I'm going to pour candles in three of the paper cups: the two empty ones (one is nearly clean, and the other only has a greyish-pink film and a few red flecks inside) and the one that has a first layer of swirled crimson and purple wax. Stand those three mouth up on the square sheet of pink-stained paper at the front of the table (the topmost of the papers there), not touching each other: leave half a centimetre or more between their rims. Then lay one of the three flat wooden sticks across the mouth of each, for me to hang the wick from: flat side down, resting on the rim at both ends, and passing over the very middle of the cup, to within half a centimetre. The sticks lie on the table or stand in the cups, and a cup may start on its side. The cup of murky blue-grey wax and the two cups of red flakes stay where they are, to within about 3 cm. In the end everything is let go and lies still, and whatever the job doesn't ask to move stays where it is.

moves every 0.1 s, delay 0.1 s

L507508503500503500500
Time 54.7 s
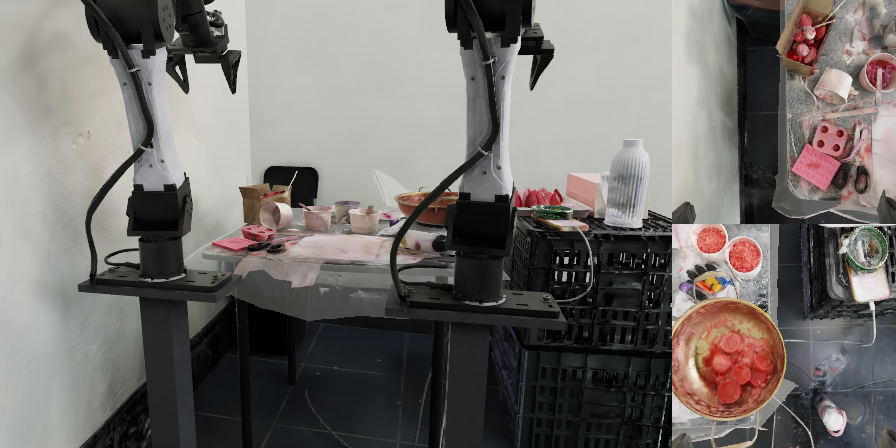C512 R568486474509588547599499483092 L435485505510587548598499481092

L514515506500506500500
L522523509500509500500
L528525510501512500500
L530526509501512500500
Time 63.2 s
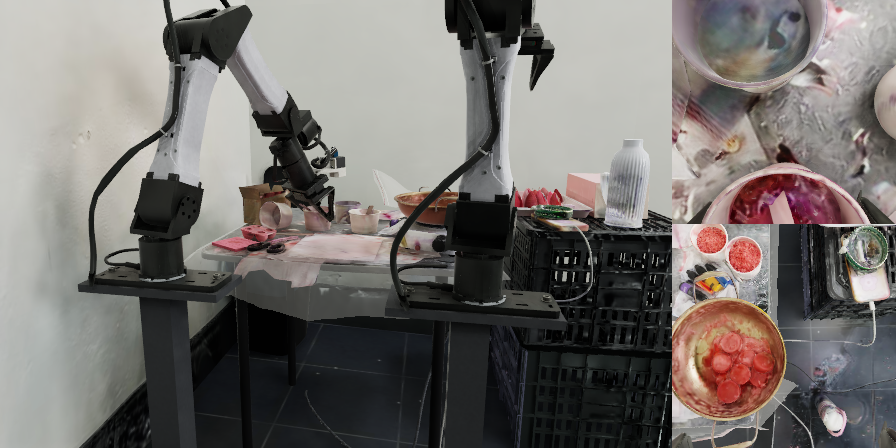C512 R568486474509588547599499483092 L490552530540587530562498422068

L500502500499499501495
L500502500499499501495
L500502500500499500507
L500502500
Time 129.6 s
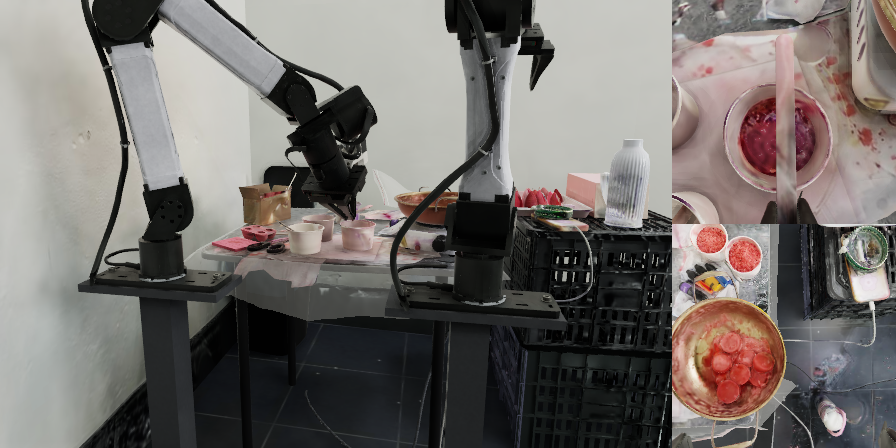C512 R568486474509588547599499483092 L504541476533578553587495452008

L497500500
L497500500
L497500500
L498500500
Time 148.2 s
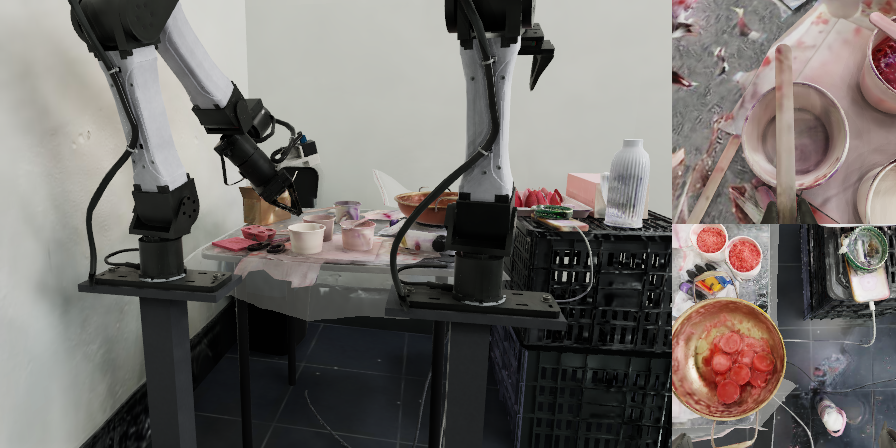C512 R568486474509588547599499483092 L480543496561574527536505407008

L498512491495501501500
L498512491494501501500
L499512491495501501500
L499513491494501501500
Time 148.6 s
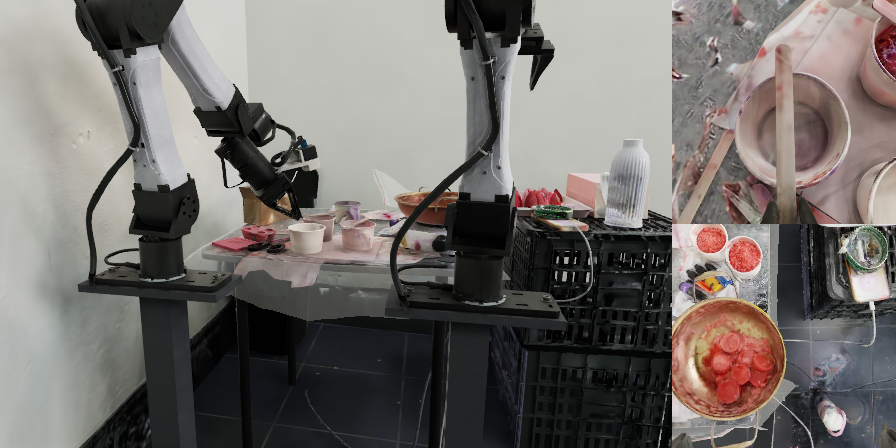C512 R568486474509588547599499483092 L480546496560576525536503407008

L499513491494501501500
L499513491494501501500
L500500500500500500500
hold
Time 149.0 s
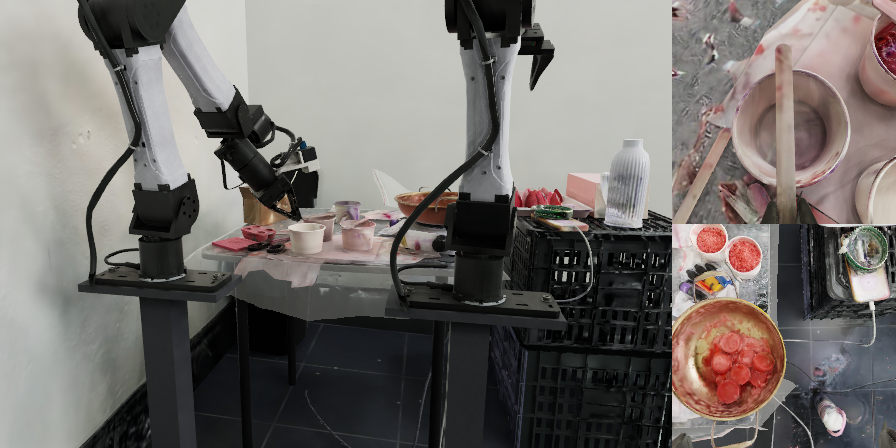C512 R568486474509588547599499483092 L480546496561576524536501407008

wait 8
L501500499500501500500
L503499497
L503499498
L502499498
L502499498500501500518
L502499498500501500518
L503498498500501500511
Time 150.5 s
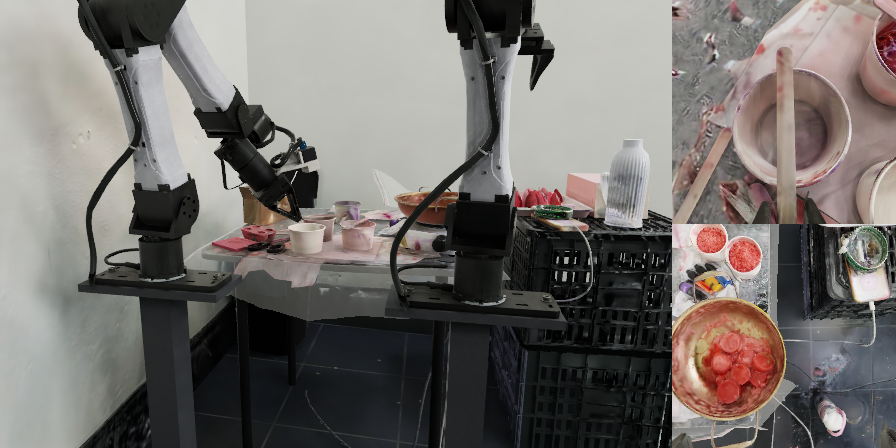C512 R568486474509588547599499483092 L480546496560576525536502407020

L503498498
L503498498
L504498498
L504488500504502497500
L505478501508502496500
L502464502507506499500
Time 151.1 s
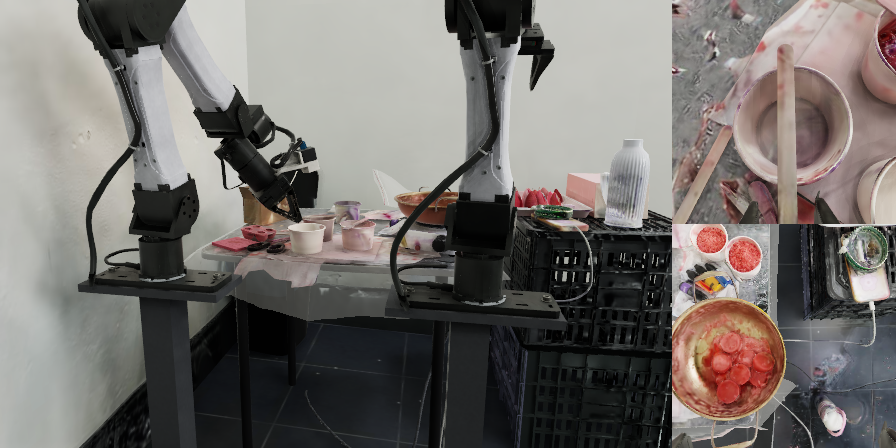C512 R568486474509588547599499483092 L480545496560576525536503407026

L498456502504511504500
L495463521504515506500
L492472540506517506500
L491488538503516506500
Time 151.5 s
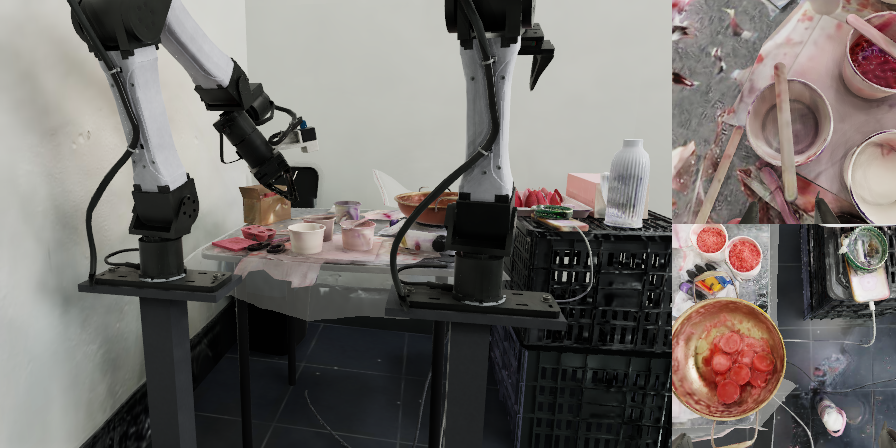C512 R568486474509588547599499483092 L478535497557580520528504404026

L492503531501517506500
L495508528502518506500
L497508521502514504500
L498511515502512503500
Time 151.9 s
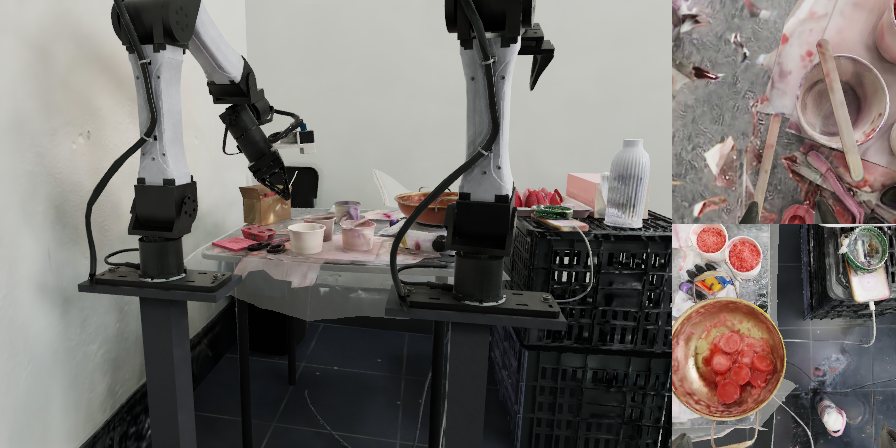C512 R568486474509588547599499483092 L474538507551585509513503401026

L499511511502510503500
L499514510500508503500
L499510508500506503500
L499508507501504502500
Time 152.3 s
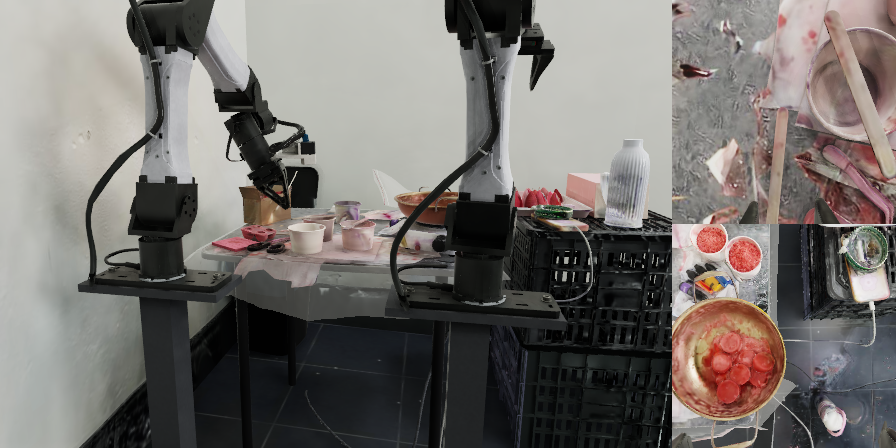C512 R568486474509588547599499483092 L474543509548588504503503400026

L500506506501504501500
L501507505500504501500
L501508505500503501500
L502506505500503501500
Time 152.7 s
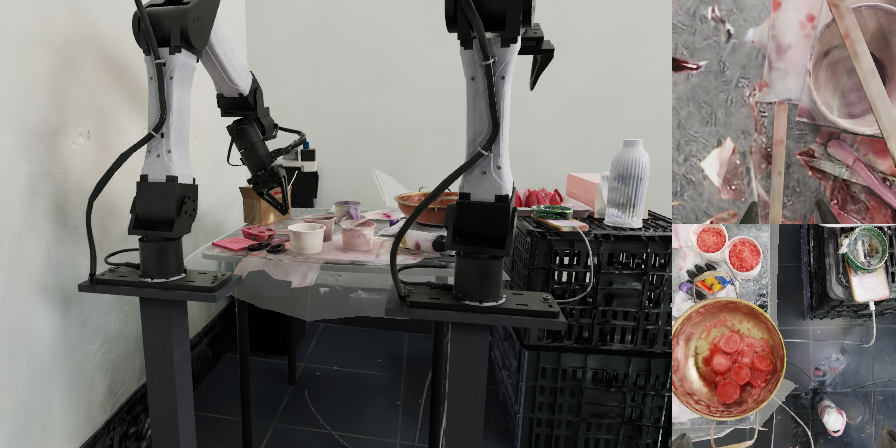C512 R568486474509588547599499483092 L473546509545589501499502400026

L503505505
L503505505500503500500
L503502505
L503500506
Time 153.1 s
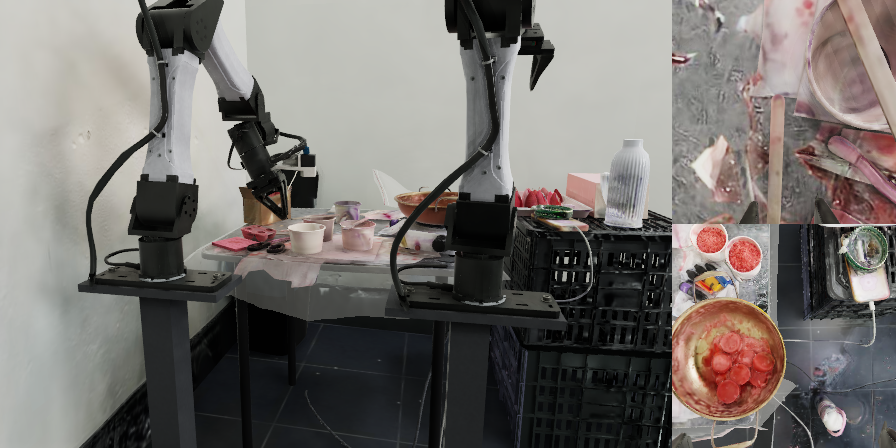C512 R568486474509588547599499483092 L473549509544590500497501400026

L503498506
L503498505
L503499504
L503499504
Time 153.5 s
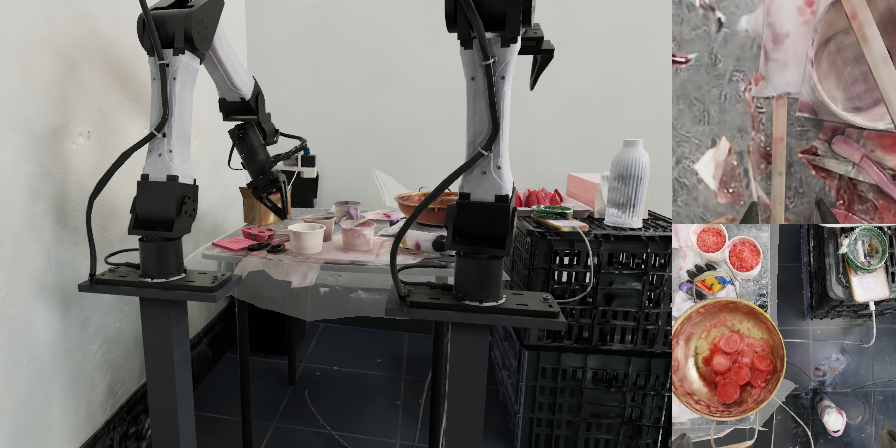C512 R568486474509588547599499483092 L473549510544590500497501400026

L503499504
L503499504
L503499504
L503499504
L503499502
L502499501
L502499501
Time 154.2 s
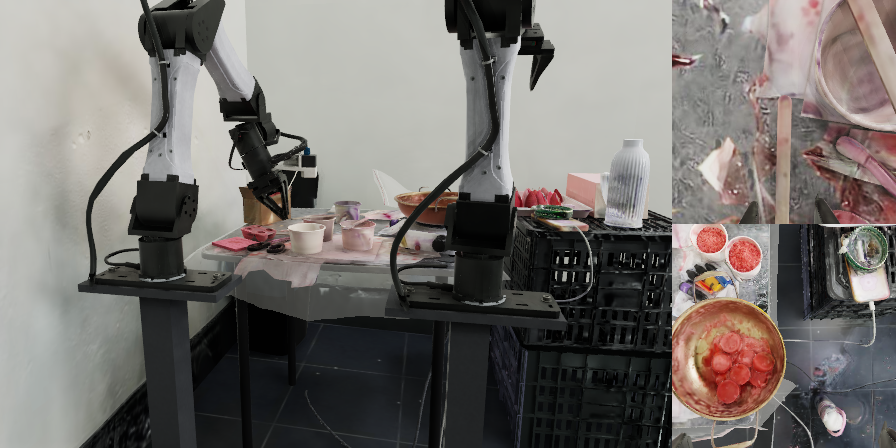C512 R568486474509588547599499483092 L473549510544590500496502400026

L502499501
L502499500
L502499500
L502499500
L502499500
L502499500
L502499500
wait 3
L501502501
L500505502
L500506502
L500508502500501501500
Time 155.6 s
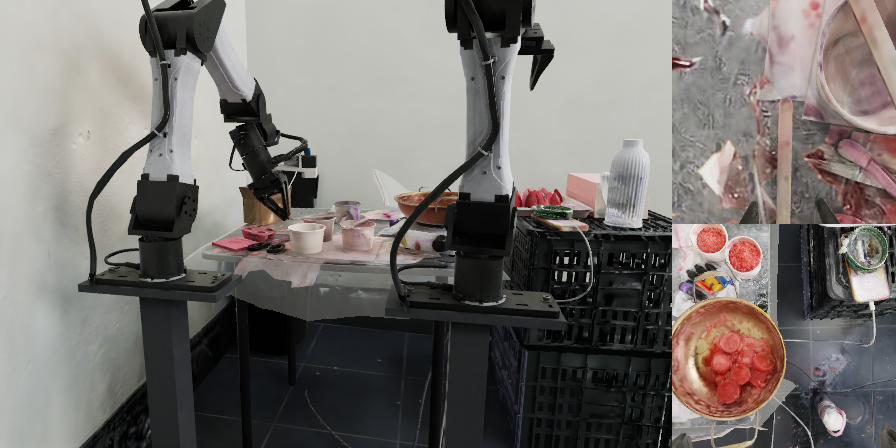C512 R568486474509588547599499483092 L473549511544590500496501400026

L500509501
L500508501
L499508502499501501500
L498509501
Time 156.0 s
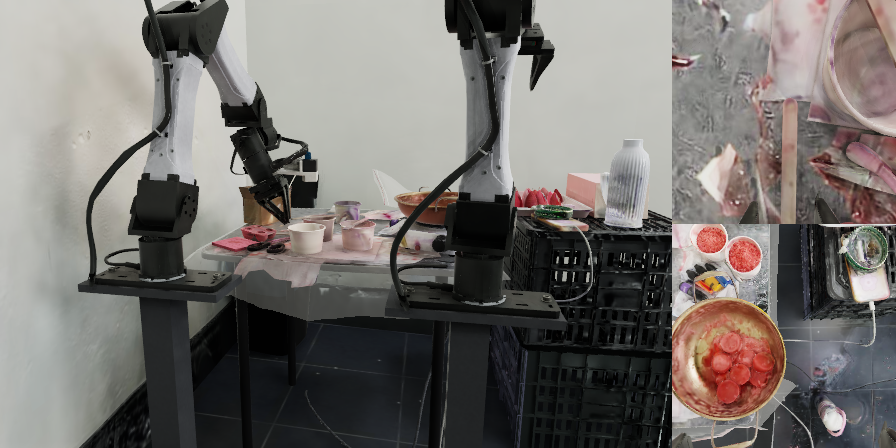C512 R568486474509588547599499483092 L474551511544590499496501400026

L498509502
L499508501
L499509501500501501500
L499508499
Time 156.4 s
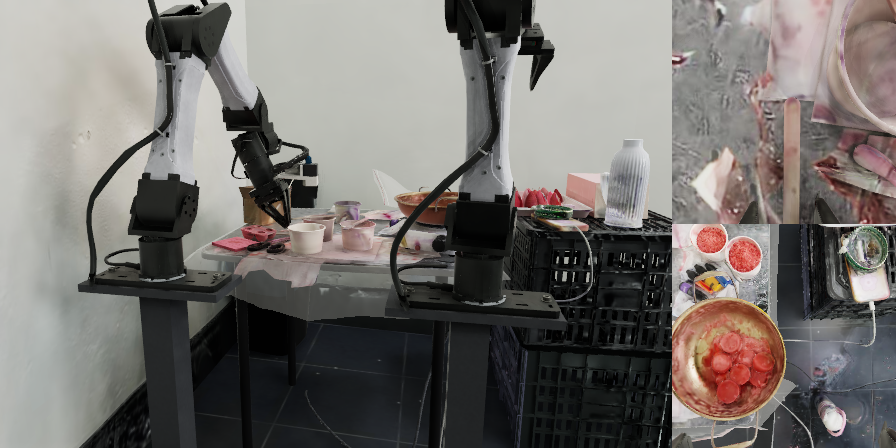C512 R568486474509588547599499483092 L474554512544590498495500400026

L498509497498501501500
L498509497498500501500
L498508498
L498509497498500501500
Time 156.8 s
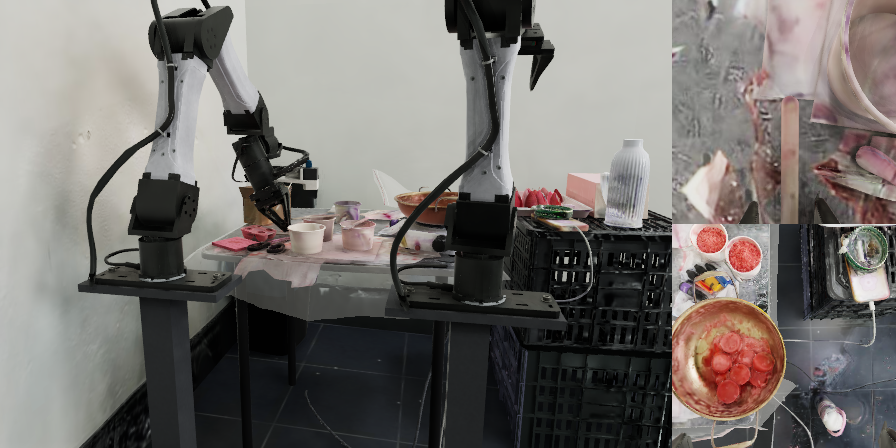C512 R568486474509588547599499483092 L474556512543590496494498400026

L498509496497500501500
L498508497
L498508497
L498508496498500501500
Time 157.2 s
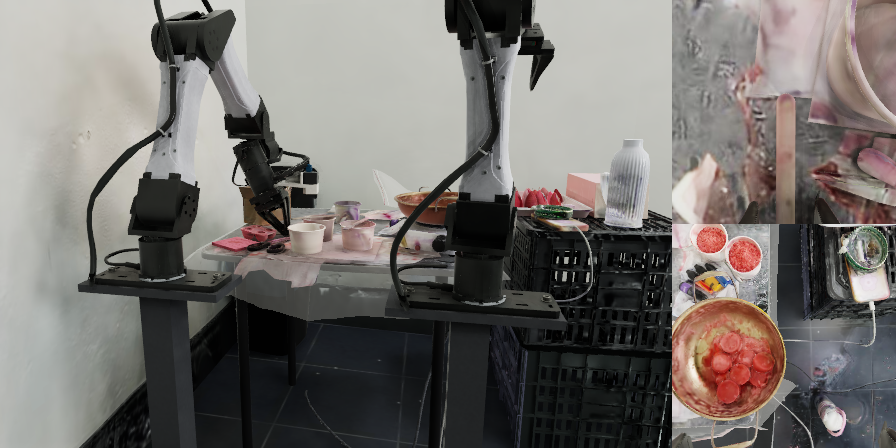C512 R568486474509588547599499483092 L473558511543590494494496400026

L498511495497500501500
L497513494496500502500
L500500500500500500500
L500500500
hold
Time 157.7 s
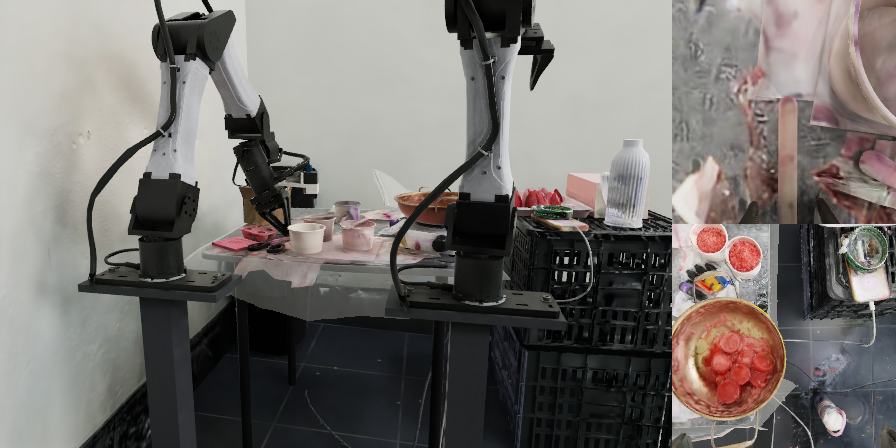C512 R568486474509588547599499483092 L474558511544590494494496400026

hold
L499503499499500500500
L498506497498500501500
L499505497498500501495
L499505497498500501495
L498505497498500501490
L498505497498500501490
L498505496498500501491
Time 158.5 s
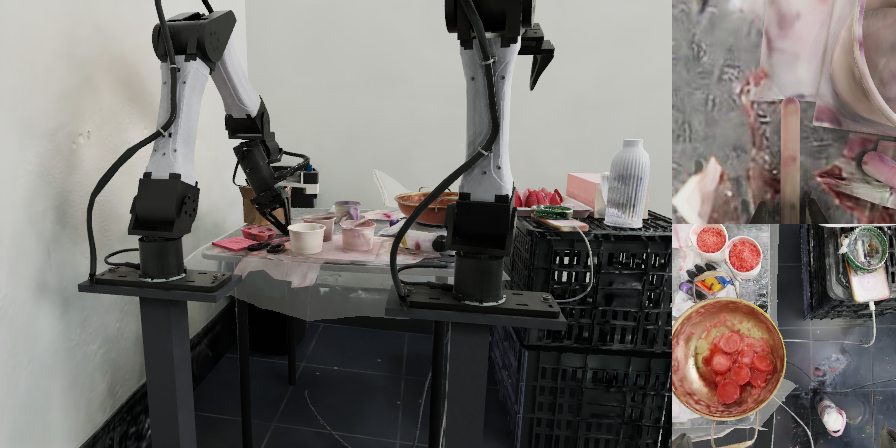C512 R568486474509588547599499483092 L474558512544590494494496400015

L498505496498500501494
L498505496498500501495
L498505496498500501495
L498505496498500501495
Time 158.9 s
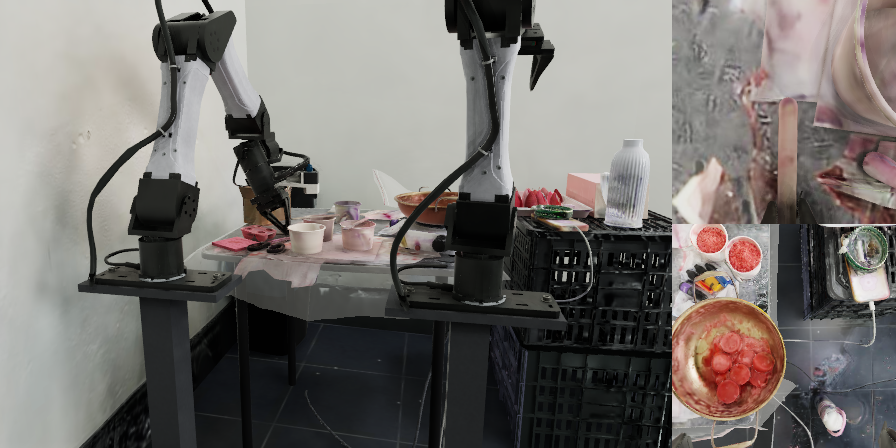C512 R568486474509588547599499483092 L474558512544590494494496400008

L498505496498500501495
L498505496499500501505
L498505496
L498505496
L498505496
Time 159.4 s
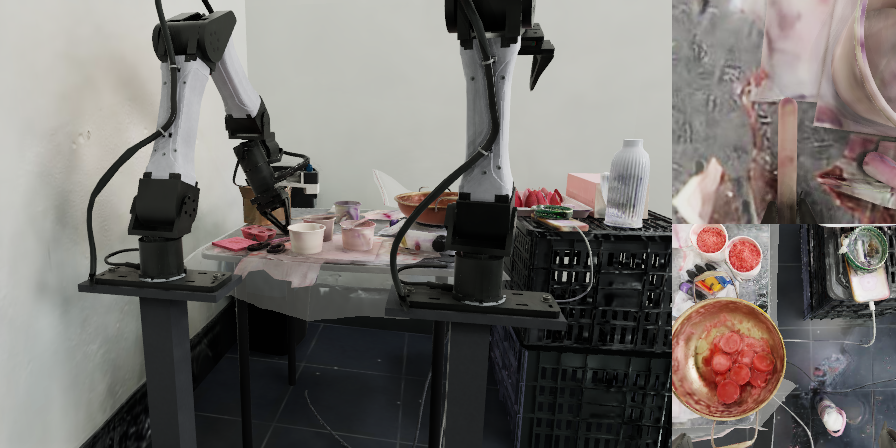C512 R568486474509588547599499483092 L474558512544590494494496400008

L498505496
L498505496
L498505496
L498505496
L499493498501498500500
L499480501504497498500
L500458505508493497500
L501436510512489495500
L504428506511482495500
L506434499507477495500
L508453484503476496500
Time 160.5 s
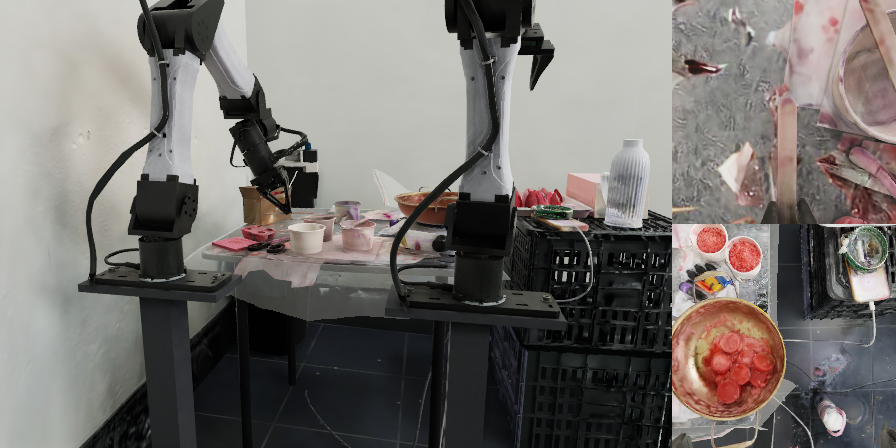C512 R568486474509588547599499483092 L474544513547588505504504400008

L511469469501478497500
L512481458498480498500
L507485472499484499500
L506487474500484499500
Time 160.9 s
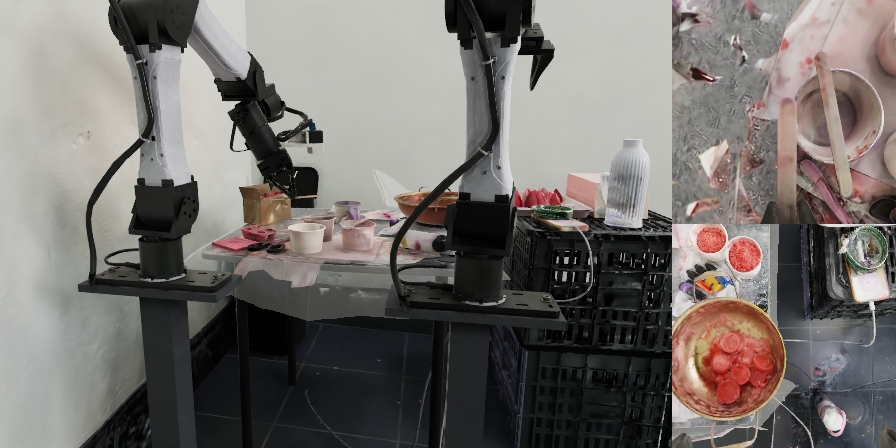C512 R568486474509588547599499483092 L478536504547587513522502402008

L507490470501483499500
L509491461501483498500
L506489472502484498500
L505492473501483498500
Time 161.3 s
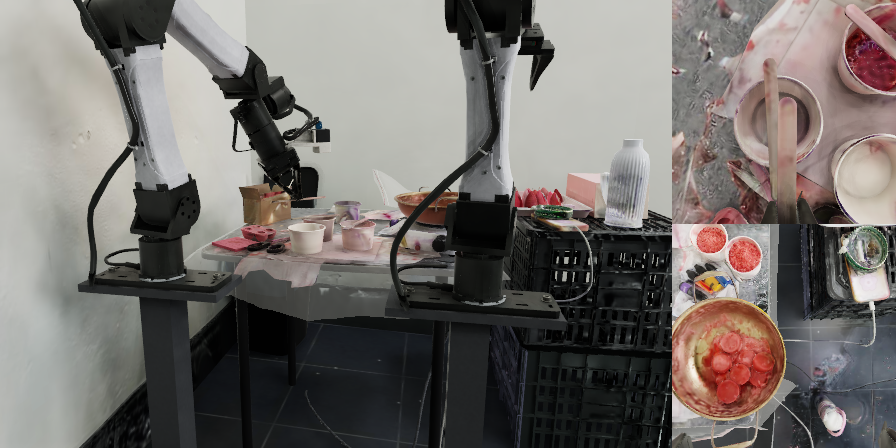C512 R568486474509588547599499483092 L481536493545588517533501406008

L505496473501483498500
L505497471501484498500
L502494480502485498500
L501497486502484498500
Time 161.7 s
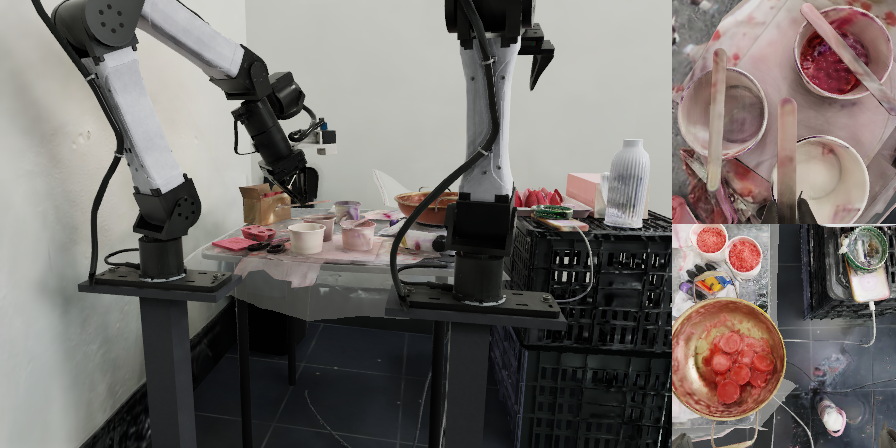C512 R568486474509588547599499483092 L484536483544588520542499409008

L500499490502484498500
L499501491502485498500
L499499494503487498500
L498499497503488498500
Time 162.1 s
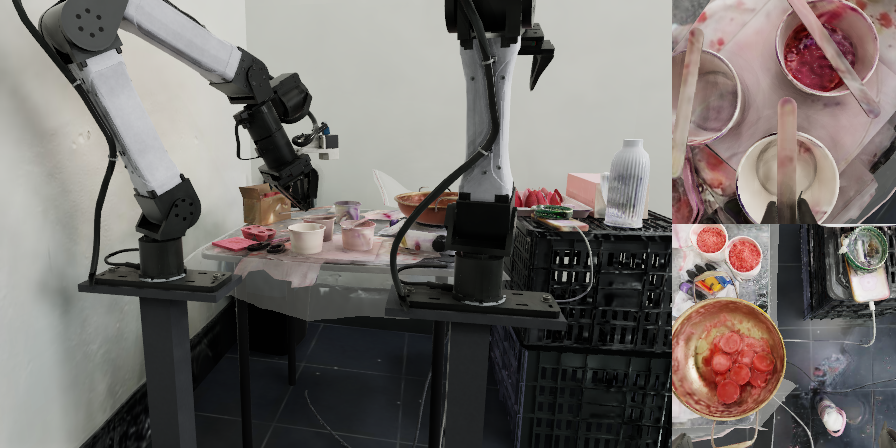C512 R568486474509588547599499483092 L485538478541588523551498414008

L498499500503488497500
L498500501503489497500
L498500502503490497500
L498501502503492498500
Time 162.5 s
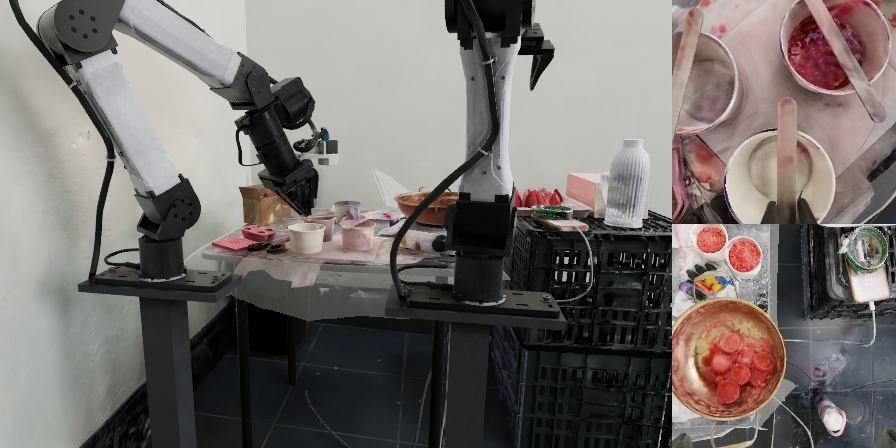C512 R568486474509588547599499483092 L485541477540588526558497419008

L497498502504494498500
L498497502504495498500
L498495502504497498500
L499493502504497498500
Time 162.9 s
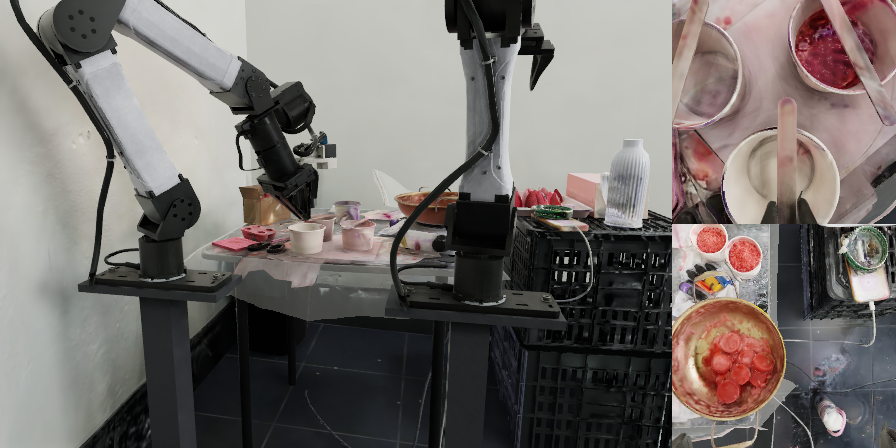C512 R568486474509588547599499483092 L485542477539588527562497421008

L499493502504498498500
L499493502504498498500
L499493502504498498500
L499493502504498498500
L499493502504498498500
L499493502504498498500
L499494502503498498500
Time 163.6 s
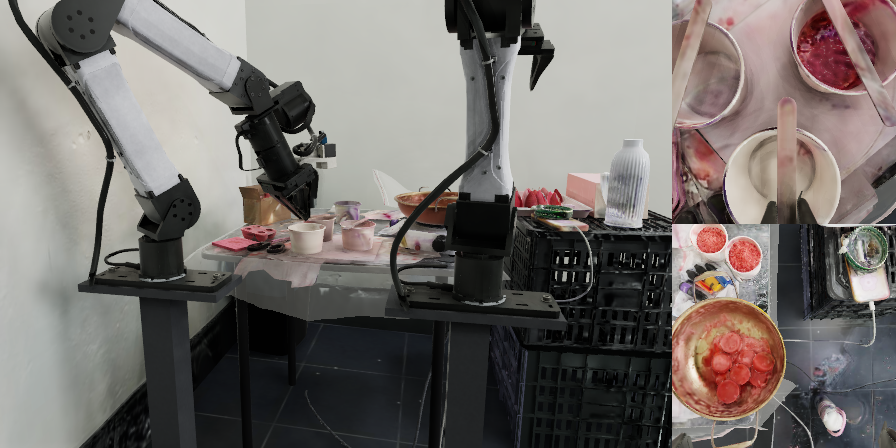C512 R568486474509588547599499483092 L485542477539588529562498422008

L499496502
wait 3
L500502501500499501500
L500505502
L500506502499500502500
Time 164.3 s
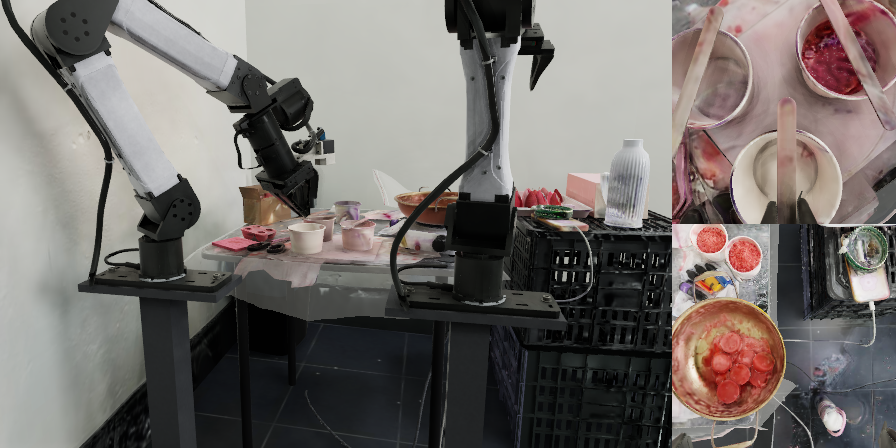C512 R568486474509588547599499483092 L484541478539586531564499423008

L499510501497500503500
L499512501497500504500
L499509501497500503500
L498509500497500503500
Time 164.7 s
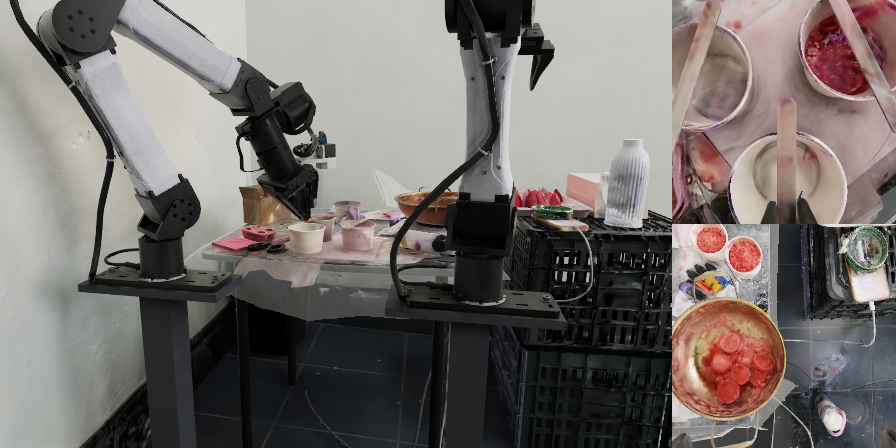C512 R568486474509588547599499483092 L485543478538588530564499423008

L498510500497500503500
L498511499496500504500
L497512499496500504500
L497511499496500504500
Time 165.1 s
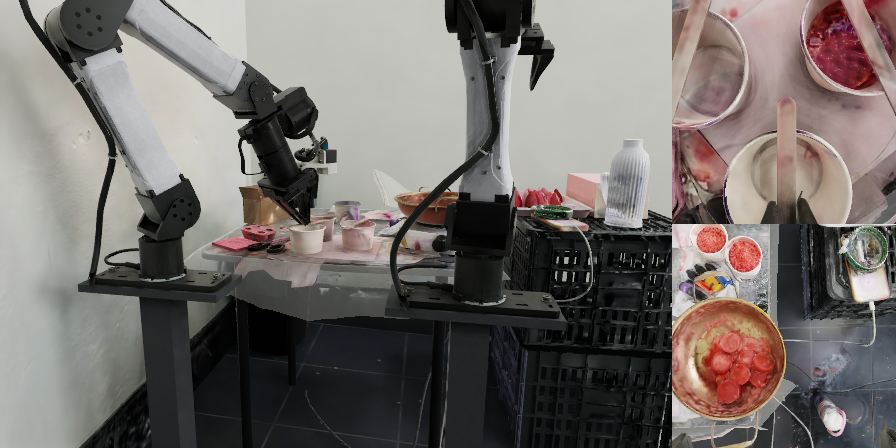C512 R568486474509588547599499483092 L484545478535589528564499423008

L497511498496500504500
L497512498496500504500
L500500500500500500500
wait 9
L500501500500500500518
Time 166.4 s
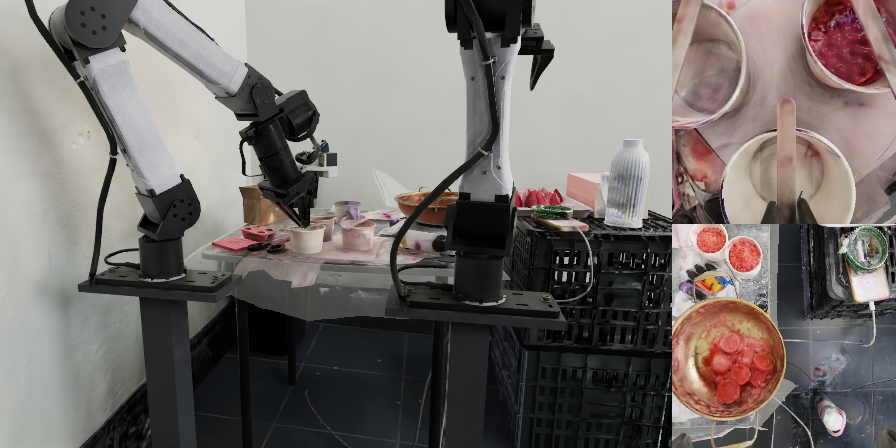C512 R568486474509588547599499483092 L484546478534590527564499423008

L500501500500500500518
L500501500500500500511
hold
hold
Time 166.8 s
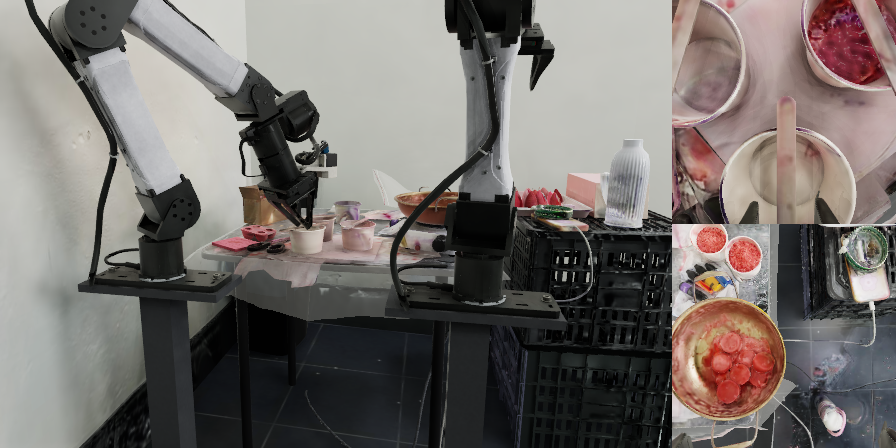C512 R568486474509588547599499483092 L484546478534590527564499423026

hold
L501492501502500498500
L502485502504500495500
L499466503505499494500
L495451502505497494500
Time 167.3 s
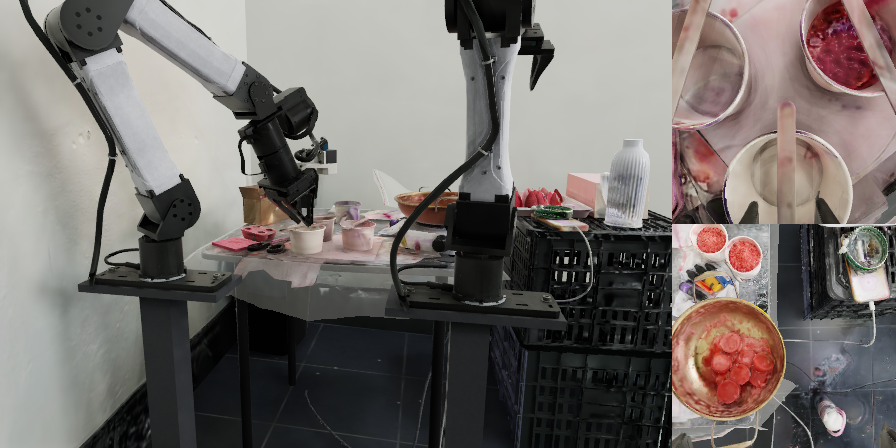C512 R568486474509588547599499483092 L484544478536589529564499423026

L488443510505497494500
L484437521507496492500
L479445522506497493500
L481452517505501493500
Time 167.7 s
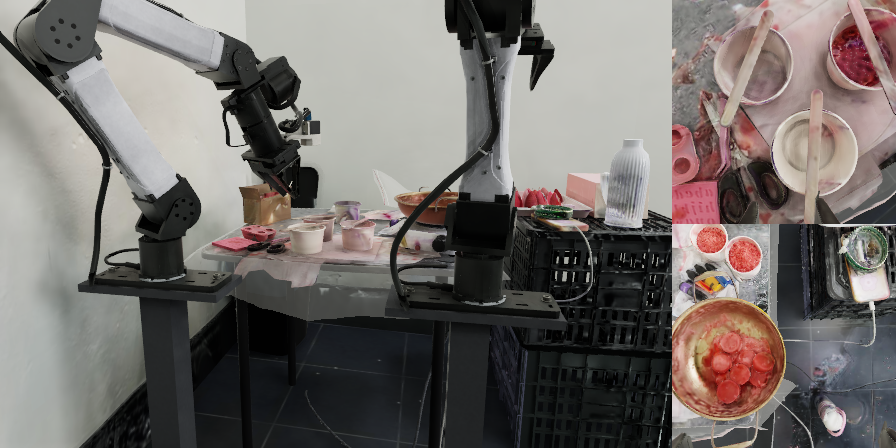C512 R568486474509588547599499483092 L476530480536587534570500428026

L485459514505503494500
L489462511505505494500
L493468508504505495500
L496471506504505495500
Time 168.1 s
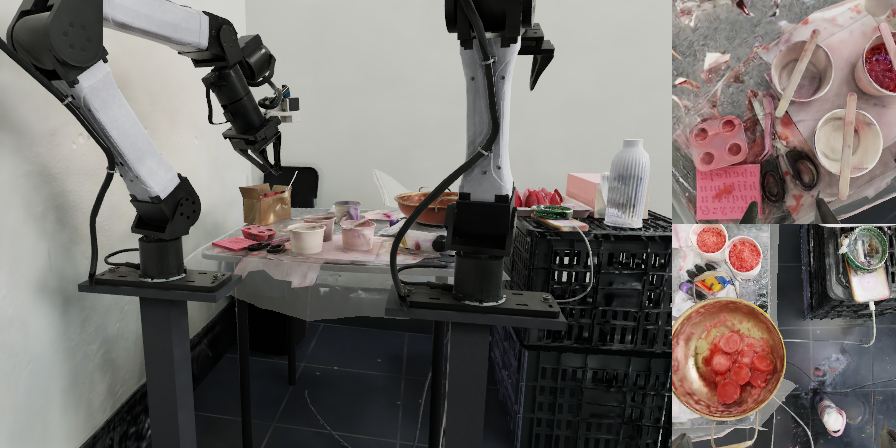C512 R568486474509588547599499483092 L468521485536585537572499431026

L501477504503505495500
L504481502503505496500
L506484500503505496500
L505486500502504496500
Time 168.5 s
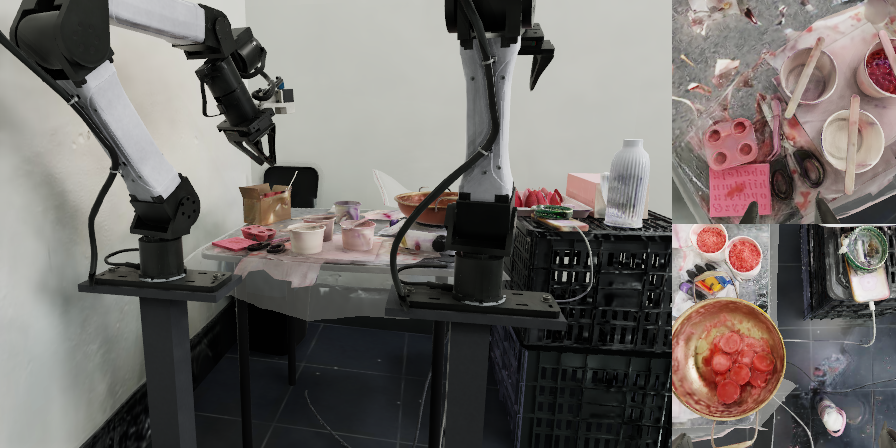C512 R568486474509588547599499483092 L467518486538584538571499430026

L505486501502503496500
L505486501502502497500
L505486501502502497500
L504486501502502497500
